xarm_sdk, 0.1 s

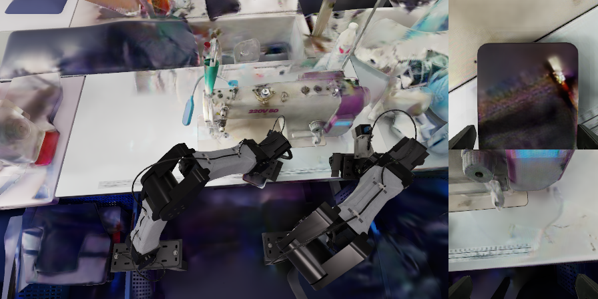R 210 -390 138, 60 -4 -80, -7 -100 -1, 92. L 267 -148 22, 35 -19 -92, -50 -87 -1, 91. Camera -85 -13 828, 46 -2 -89, -7 -100 -2
right.set_servo_cartesian([209.7, -389.7, 138.1, -179.3, -37.1, -4.5])
right.set_gripper_position(847)
left.set_servo_cartesian([266.7, -148.2, 21.6, -179.2, -23.2, -30.0])
left.set_gripper_position(842)

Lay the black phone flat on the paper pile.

right.set_gripper_position(850)
left.set_servo_cartesian([264.8, -146.6, 39.5, -179.1, -23.1, -30.2])
left.set_gripper_position(850)
